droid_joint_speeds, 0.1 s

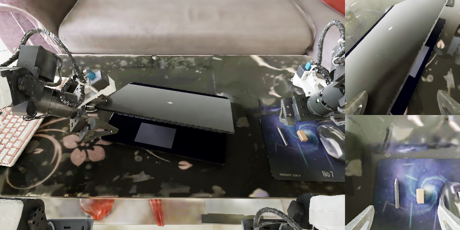R joints -18 76 49 -42 -5 -22, 278 -358 93, 36 -3 -93, 6 -100 6, 90. L joints -3 73 43 -35 45 61, 259 148 123, 25 -72 -64, -95 -30 -5, 94. Camera -82 -13 549, 62 0 -78, 0 -100 0

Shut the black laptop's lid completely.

[-0.17, -0.07, 0.47, -0.43, -0.03, 0.05, 0.00, 0.02, 0.07, -0.35, 0.39, -0.02, -0.03, 0.00]
